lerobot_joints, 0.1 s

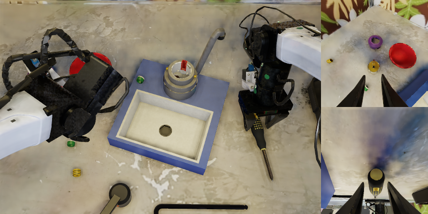R joints 10 121 88 -73 -2 4, 322 -235 23, -29 -3 -96, 13 -99 0, 48. L joints -36 91 61 -43 -44 -68, 332 214 119, 56 44 -70, 62 -78 0, 33. Camera 4 0 696, 48 0 -88, 0 -100 0
{"right_j1.pos": 10.4, "right_j2.pos": 121.3, "right_j3.pos": 88.4, "right_j4.pos": -73.1, "right_j5.pos": -1.6, "right_j6.pos": 3.5, "right_grip.pos": 51, "left_j1.pos": -35.5, "left_j2.pos": 91.0, "left_j3.pos": 60.8, "left_j4.pos": -43.2, "left_j5.pos": -43.7, "left_j6.pos": -68.0, "left_grip.pos": 35}

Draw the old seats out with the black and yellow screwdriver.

{"right_j1.pos": 10.8, "right_j2.pos": 121.5, "right_j3.pos": 87.8, "right_j4.pos": -71.5, "right_j5.pos": -1.4, "right_j6.pos": 3.8, "right_grip.pos": 51, "left_j1.pos": -35.5, "left_j2.pos": 91.0, "left_j3.pos": 60.8, "left_j4.pos": -43.2, "left_j5.pos": -43.7, "left_j6.pos": -68.0, "left_grip.pos": 36}
